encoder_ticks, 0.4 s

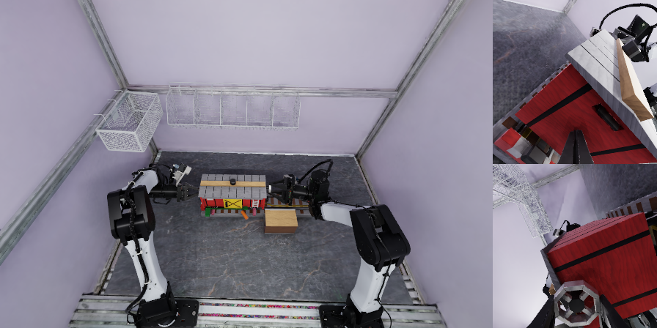R joints 15 113 58 43 -64 102, 409 -44 164, 21 97 -10, -39 -1 -92, 38. L joints 16 127 93 -76 74 67, 403 249 132, 18 -95 -26, -66 -31 68, 0. Camera -51 50 859, 64 1 -77, 3 -100 1
2213,3334,2711,2534,1324,3205,38,2226,3493,3103,1182,2892,2806,0

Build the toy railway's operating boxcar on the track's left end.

2213,3334,2711,2534,1323,3205,0,2235,3501,3112,1172,2891,2824,0
